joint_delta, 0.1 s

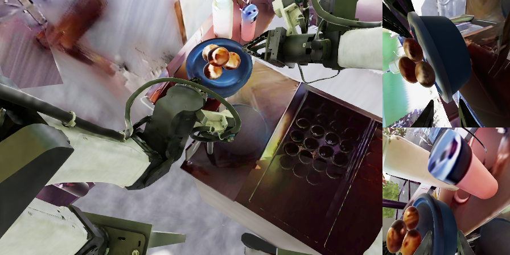R joints 9 128 75 1 -53 15, 464 -23 304, 26 85 -46, 37 -53 -76, 30. L joints -34 97 21 44 -26 90, 343 89 313, 88 -7 -46, -43 29 -86, 30. Camera 53 -1 827, 36 14 -92, 17 -98 -9

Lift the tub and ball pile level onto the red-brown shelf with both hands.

R495483497496499499501 L495483494488496497503
